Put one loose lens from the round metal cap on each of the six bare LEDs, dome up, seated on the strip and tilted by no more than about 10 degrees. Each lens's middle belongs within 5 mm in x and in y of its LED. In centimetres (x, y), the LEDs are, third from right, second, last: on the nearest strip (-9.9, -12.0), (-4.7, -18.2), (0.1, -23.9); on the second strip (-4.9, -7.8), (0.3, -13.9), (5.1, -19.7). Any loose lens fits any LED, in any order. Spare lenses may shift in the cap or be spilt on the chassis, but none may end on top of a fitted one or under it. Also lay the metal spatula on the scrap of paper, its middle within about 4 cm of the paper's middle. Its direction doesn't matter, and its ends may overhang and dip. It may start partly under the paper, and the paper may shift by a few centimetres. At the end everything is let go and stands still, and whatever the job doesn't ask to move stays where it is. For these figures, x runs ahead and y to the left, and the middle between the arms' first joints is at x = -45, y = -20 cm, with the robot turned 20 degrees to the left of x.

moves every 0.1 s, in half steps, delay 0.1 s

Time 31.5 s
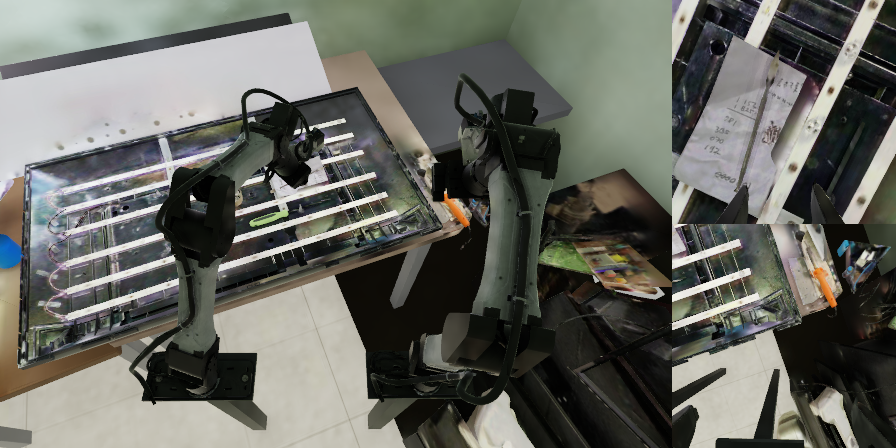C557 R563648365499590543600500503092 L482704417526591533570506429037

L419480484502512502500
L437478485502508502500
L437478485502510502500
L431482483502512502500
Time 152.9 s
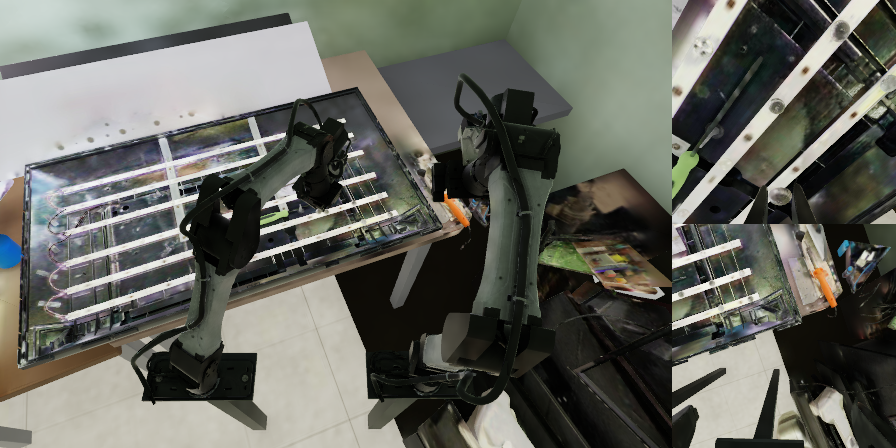C557 R563648365499590543600500503092 L501703391510599508585496447013

L564530479496522504500
L539524489496514504500
L521526493496508506500
L512520497496506504500
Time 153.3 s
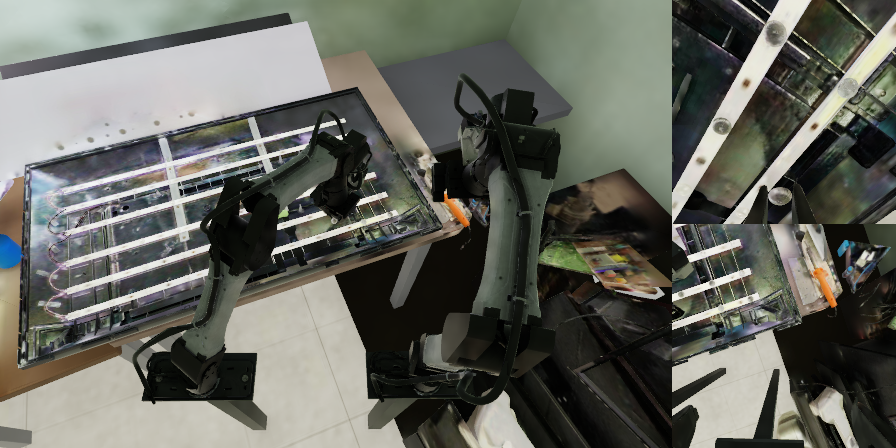C557 R563648365499590543600500503092 L507710388507600503581497441013

L512520499496506504500
L512514497496506502500
L512510497498506502500
L512506499500506500500
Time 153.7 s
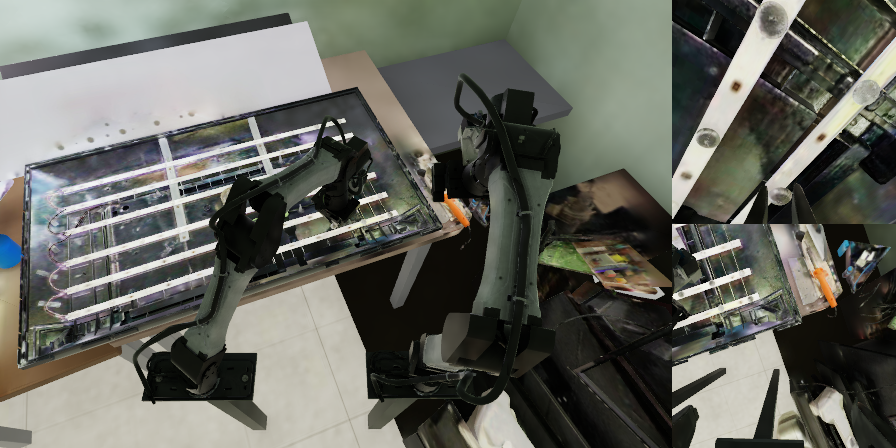C557 R563648365499590543600500503092 L507714388504600500581497441013

L512506499500506500500
L512508499500506502500
L512504499500506500500
L512504499500506500500
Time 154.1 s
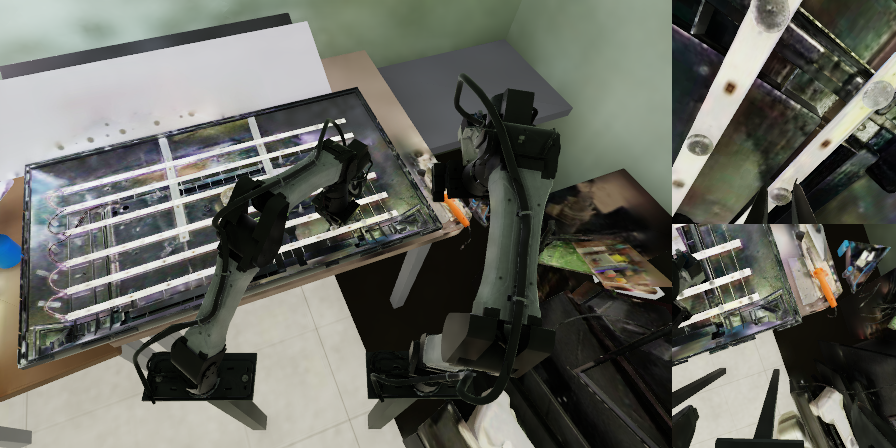C557 R563648365499590543600500503092 L507717387503600498581497441013

L512502499500506500500
L512504499
L512500499
L512496501500506500500
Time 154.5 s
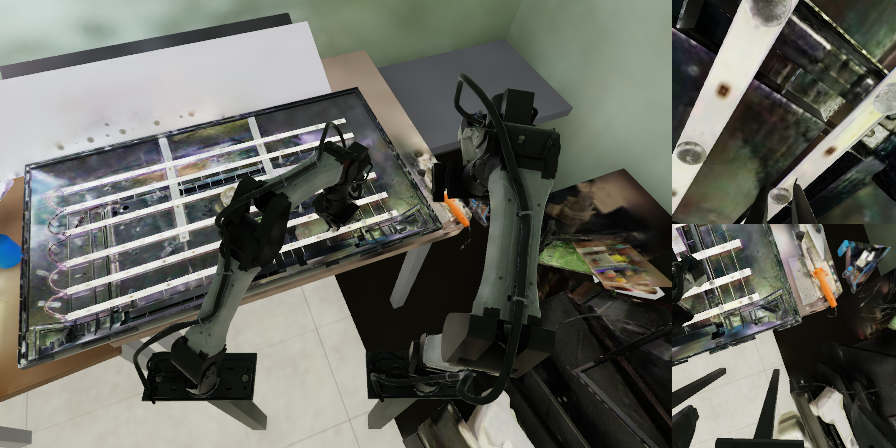C557 R563648365499590543600500503092 L507718387502600497581497441013

L512496501500506500500
L512496501502506498500
L512496499502506498500
L512496499502506498500
